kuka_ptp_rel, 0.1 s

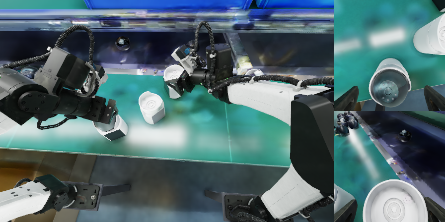R joints 22 111 65 14 -35 -19, 436 -29 128, 43 79 -43, 88 -48 0, 93. L joints -26 74 63 -59 -4 -12, 260 197 167, 34 -8 -94, -22 -97 0, 93. Camera 62 -37 601, 42 5 -91, 6 -100 -3

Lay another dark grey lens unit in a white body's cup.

R: PTP_REL {A1 -0.28, A2 -0.95, A3 0.80, A4 -1.67, A5 -0.06, A6 0.00}
R: GRIP(94.0)
L: PTP_REL {A1 1.47, A2 0.49, A3 -1.38, A4 3.91, A5 0.22, A6 0.74}
L: GRIP(94.0)
